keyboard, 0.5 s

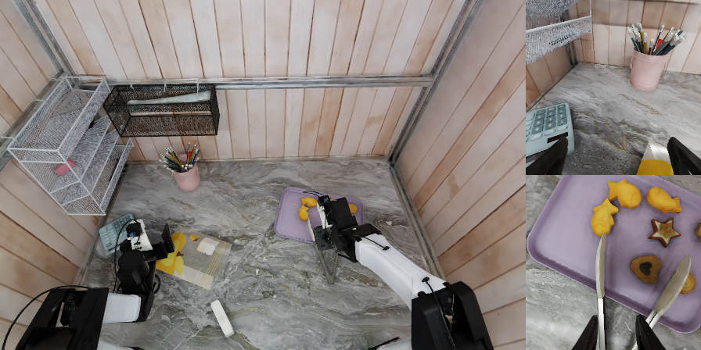R 179 797 415, -8 86 50, 98 -3 21, 35. L -363 779 423, -17 19 97, 98 -5 18, 93. Camera 894, -1 77 64, 100 2 0

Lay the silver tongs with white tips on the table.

R> a12 f2 k5 q2 x1
